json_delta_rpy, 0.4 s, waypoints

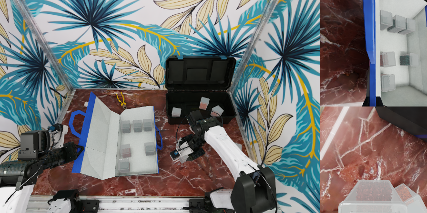R 199 -190 134, -6 30 -95, 87 48 10, 50. L 177 248 245, 60 -34 -73, 7 -88 47, 5. Camera -111 -66 884, 62 -1 -78, 0 -100 1

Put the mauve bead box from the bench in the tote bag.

{"right": {"position": {"x": -12.7, "y": 55.5, "z": 86.7}, "rotation": {"roll": 3.3, "pitch": -0.3, "yaw": -7.6}, "grip": 0.43}, "left": {"position": {"x": 0.1, "y": 0.4, "z": 0.1}, "rotation": {"roll": 0.1, "pitch": 0.1, "yaw": -0.7}, "grip": 0.00}}
